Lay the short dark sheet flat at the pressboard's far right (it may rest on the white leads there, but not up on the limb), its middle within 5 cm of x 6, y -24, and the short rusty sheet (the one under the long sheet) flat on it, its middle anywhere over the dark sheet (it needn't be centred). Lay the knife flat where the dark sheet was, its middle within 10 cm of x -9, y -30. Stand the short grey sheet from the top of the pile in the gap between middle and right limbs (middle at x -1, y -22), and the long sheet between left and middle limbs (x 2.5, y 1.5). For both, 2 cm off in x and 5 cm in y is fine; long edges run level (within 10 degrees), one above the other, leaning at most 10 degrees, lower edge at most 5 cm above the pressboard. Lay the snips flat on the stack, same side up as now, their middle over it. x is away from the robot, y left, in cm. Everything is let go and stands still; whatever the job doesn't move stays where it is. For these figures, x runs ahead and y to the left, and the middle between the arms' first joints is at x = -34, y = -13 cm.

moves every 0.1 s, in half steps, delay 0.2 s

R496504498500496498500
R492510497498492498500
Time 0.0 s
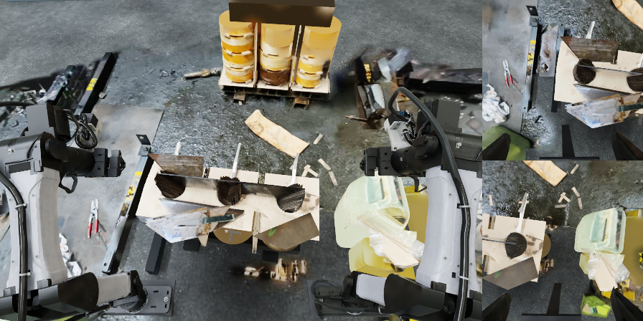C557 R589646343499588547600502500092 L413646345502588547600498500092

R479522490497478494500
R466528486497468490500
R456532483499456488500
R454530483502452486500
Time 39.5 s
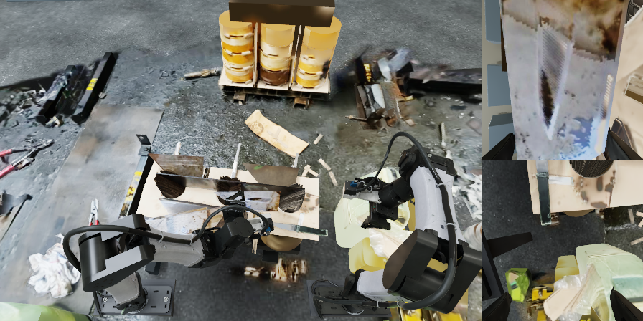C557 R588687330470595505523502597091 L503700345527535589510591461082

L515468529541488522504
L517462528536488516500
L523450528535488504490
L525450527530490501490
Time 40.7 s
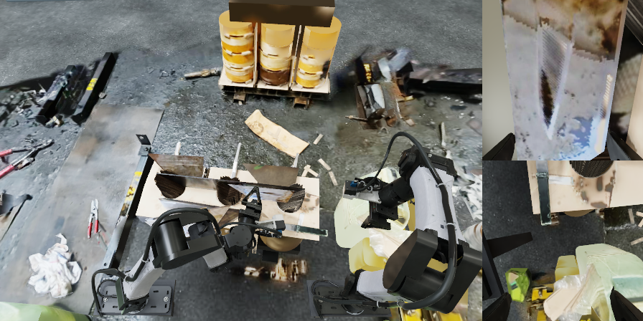C557 R589687330470595505523502597091 L512700351527502596495600500082

L504456520508490485504
L504458520509490487500
L504456520506490485490
L498466516505492489490
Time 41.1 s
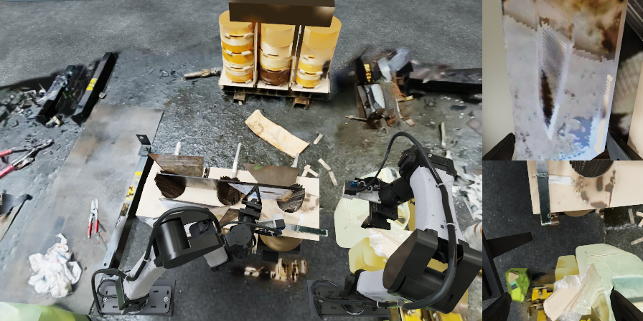C557 R589687330470595505523502597091 L512700352527501596495600501082

L493478511503492492504
L495482507503494494500
L498482502502496496490
L498490500
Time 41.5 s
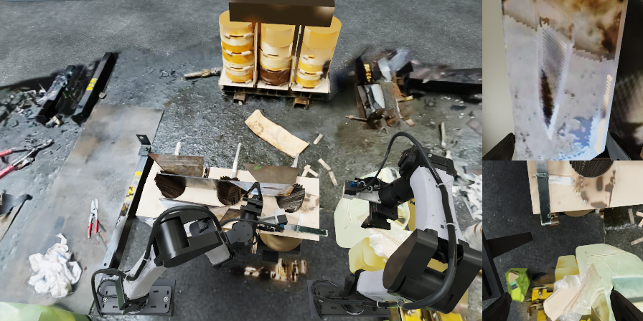C557 R589687330470595505523502597091 L513697354525498597499600503082

L500492500500500498504
L500488500
L502490500502502498490
L502492500
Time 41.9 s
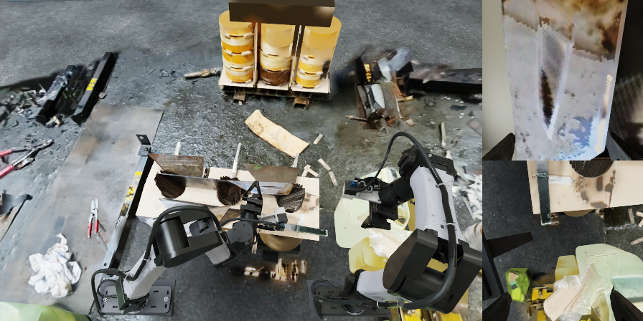C557 R589687330470595505523502597091 L512697355523497597500600503082

L502496500500500500504
L500496500
L500498500500500500490
hold
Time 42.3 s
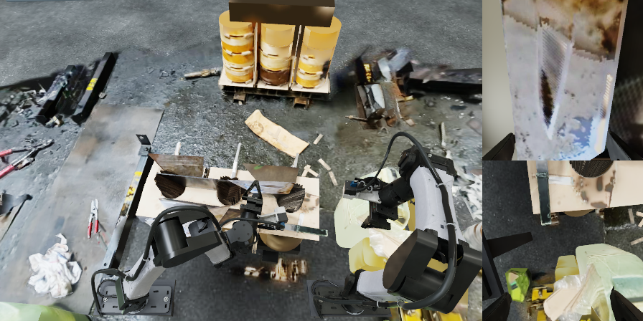C557 R589687330470595505523502597091 L512695355523497597500600503082

L500502498500500500504
hold
L501504506500502500490
L501506512
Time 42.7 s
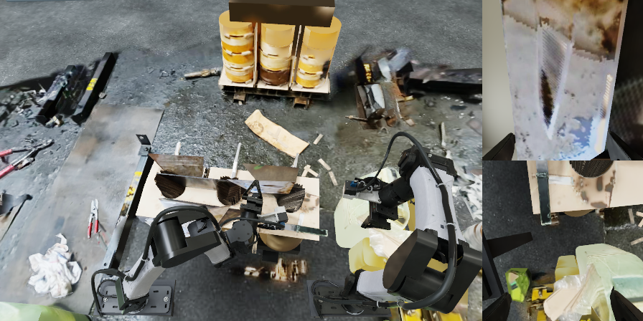C557 R589687330470595505523502597091 L512695355523497597501600503082

L504508520500504500504
L508510521
L522514514498506500490
L529520507498506500490
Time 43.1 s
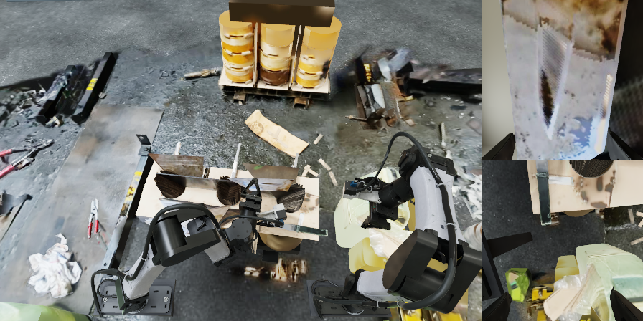C557 R589687330470595505523502597091 L511695357522496597501600504082

L532526503498504500504
L534534498
L536540496496504502490
L538542496496504502490
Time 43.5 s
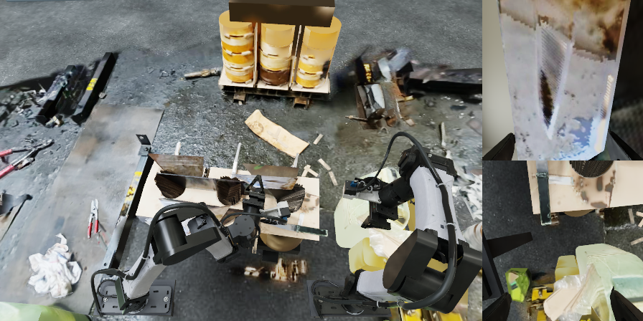C557 R589687330470595505523502597091 L515693358524495597503600505082

L538544496494504503504
L538544496494506503500
L528540497494504503490
L526540495496504502490
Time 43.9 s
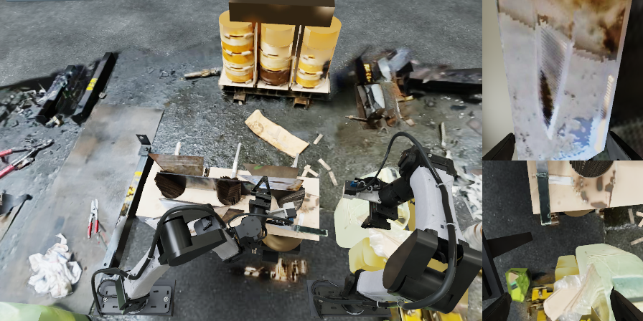C557 R589687330470595505523502597091 L520694358525495597504600505082

L526538495496506502504
L528540497496506502500
L524538497494506503490
L526540497494506503490
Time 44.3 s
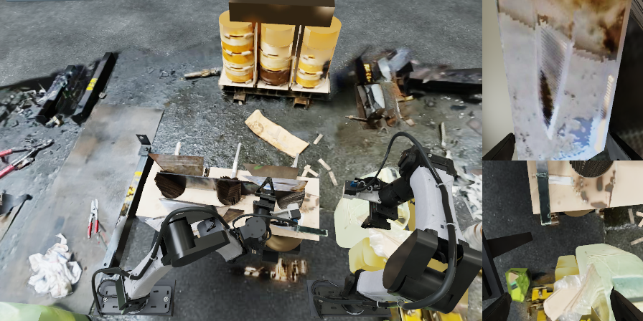C557 R589687330470595505523502597091 L523695357525495597504600504082

L526540497496506502504
L526538497496506500500
L520538498496506502490
L514536498496506502490
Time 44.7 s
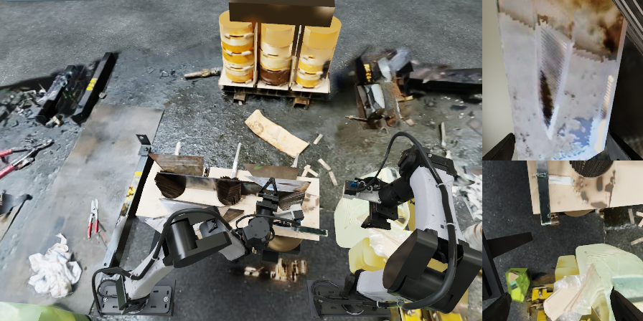C557 R589687330470595505523502597091 L526695357526495596504600504082

L512536499496506502504
L512536499496506502500
L512536499496506502490
L508532499496504504490
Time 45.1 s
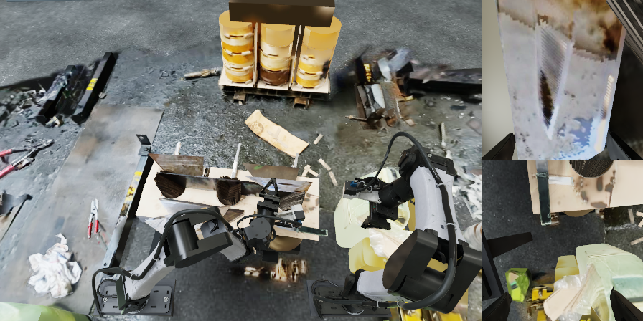C557 R589687330470595505523502597091 L526696357527495596505600504082

L504524502496502504504
L500516502
L500514502498502502490
L500514502
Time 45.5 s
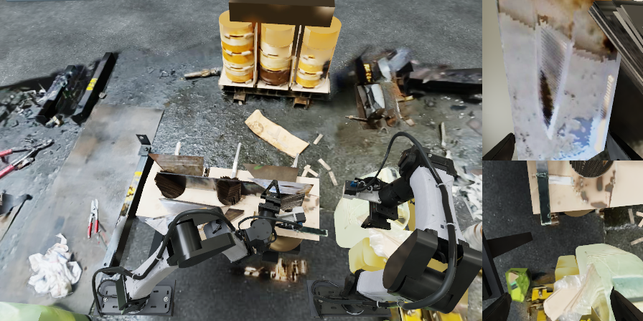C557 R589687330470595505523502597091 L528698356528496596505600503082

L500514502498502504504
L500512502
L500512502498502504490
L500512502
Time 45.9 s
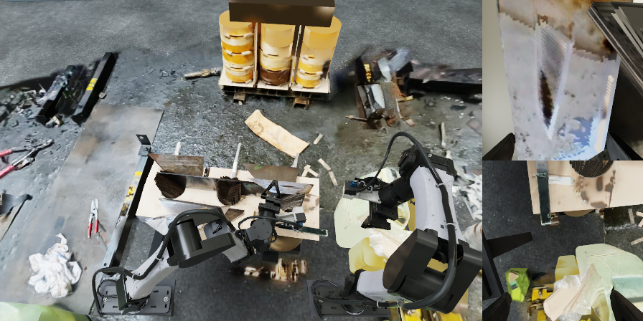C557 R589687330470595505523502597091 L528698356528496596505600503082

L500512502498502504504
L500512502
L498512502498500504490
L500510500
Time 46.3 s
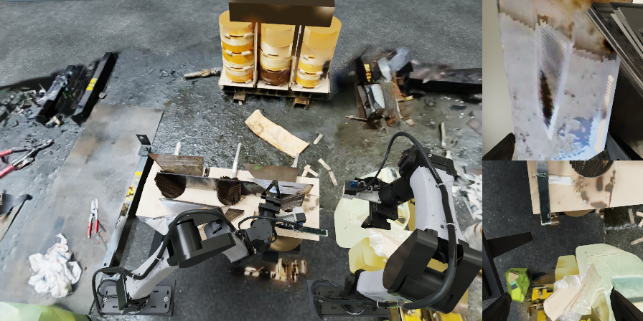C557 R589687330470595505523502597091 L528698356528496596505600502082

L498510502498500504504
L498510502
L498510502498500504490
L498510502
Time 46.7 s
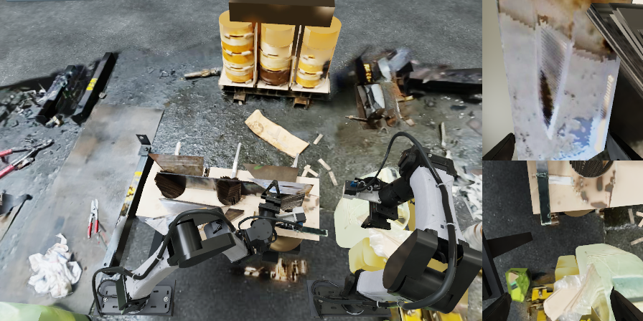C557 R589687330470595505523502597091 L528699356528496596505600502082

L498510502498500504504
L498510502
L500508502496500504490
L500506502495500507490
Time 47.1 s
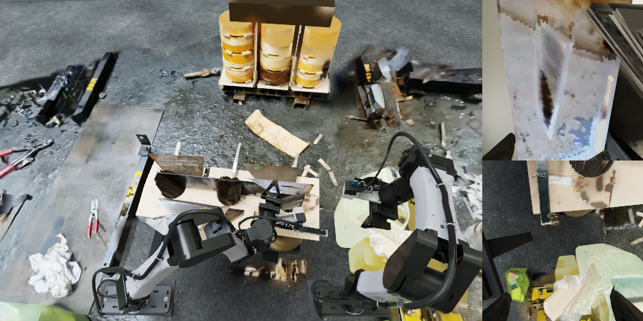C557 R589687330470595505523502597091 L528699356528496596505600502082

L500502502492500505504
L498492502492500503500
L496482504490500501514
L496476504488500501509
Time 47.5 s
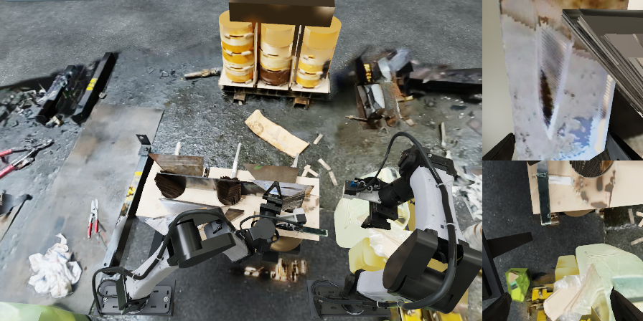C557 R589687330470595505523502597091 L529702356529501596501600498082

L497474508480498498507
L497470512475496497500
L497472510475496495500
L499474508477496490500
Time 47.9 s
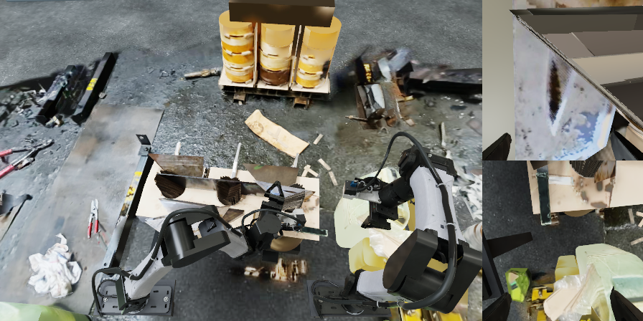C557 R589687330470595505523502597091 L529706358529516594491599486091

L500468500485496490500
L501462492491496489500
L496448482498494486500
L493438477500492484500
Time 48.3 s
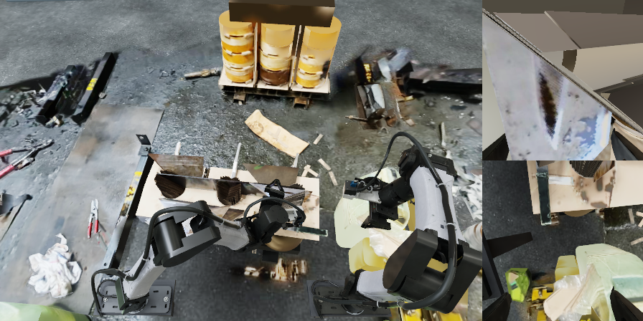C557 R589687330470595505523502597091 L529710359527531591488595471091

L481410476502484478500
L473384473501478470500
R494500499 L465360476502472462500
R490502499 L460354480503468457500
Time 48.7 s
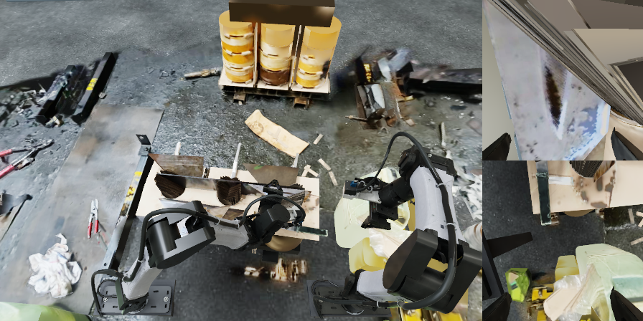C557 R589687330470595505523502597091 L527708358524537590491593465091

R486502500 L462364484505466457500
R466504498500498502500 L460368486505464455500
R447506496500496502500 L454368487505464453500
R445506494 L455374489507466455500
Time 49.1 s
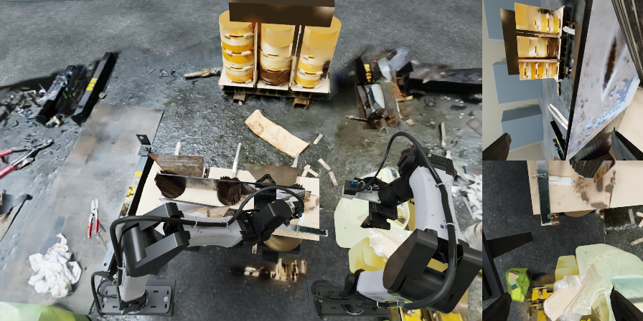C557 R588687330470595505522502597091 L521695355516539590506591459091

R433506491500498502500 L445388492509468455500
R419510493500498504500 L429408496509468457500
R419510491 L423426496508470463500
R416510489497502506500 L407448498507470469500
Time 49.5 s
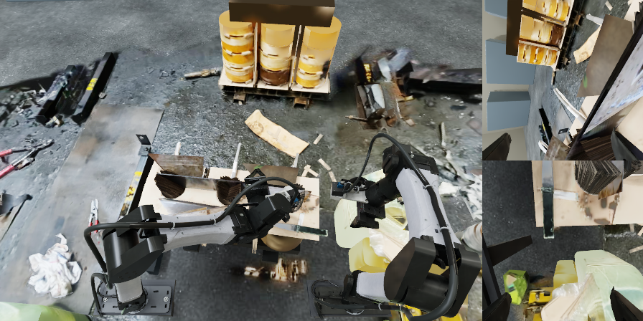C557 R579688330471595504517501599091 L515685354510540591525587458091

R412510489497502506500 L398466501505470471500
R414510489497502506500 L398474501503472475500
R414510487497504506500 L399474499503472475500
R412510487497504506500 L401474499503474474500
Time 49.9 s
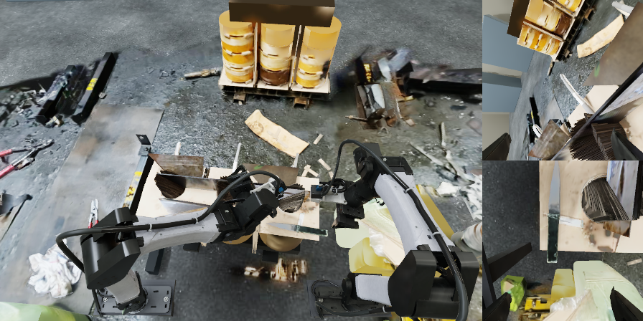C557 R566690331470595503511500599091 L503681355504541591543582461091

R418510487497504506500 L407476496503476475500
R418510487495504507500 L407478496501476476500
R416514487494502505500 L405482496501476474500
R422516486492502503500 L409484496501478476500
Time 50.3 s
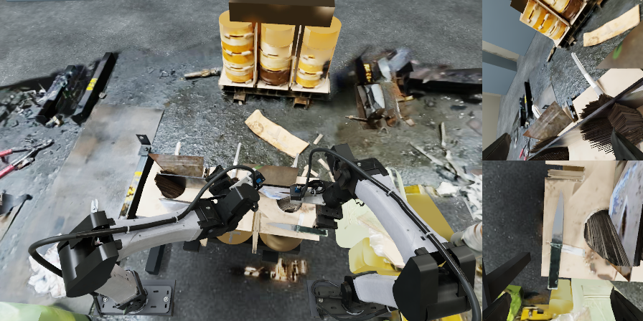C557 R552690331469595504508498600091 L489681356496544590556575466091

R422518486492502503500 L409484494501478476500
R421516491494502503500 L409488494501480476500
R425512494 L413490493502480478500
R423510498496502500500 L413490493500480478500
